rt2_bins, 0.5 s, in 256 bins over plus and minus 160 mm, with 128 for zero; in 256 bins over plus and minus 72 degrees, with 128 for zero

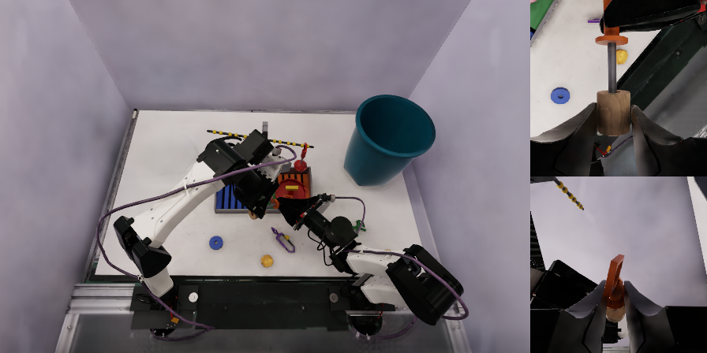R 242 -48 205, 70 71 6, -22 30 -93, 15. L 199 21 248, 0 -43 -90, -71 -64 31, 32. Camera -116 20 987, 49 -2 -87, 0 -100 2

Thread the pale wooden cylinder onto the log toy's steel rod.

0 128 128 128 128 128 128 255 140 110 118 129 129 128 255
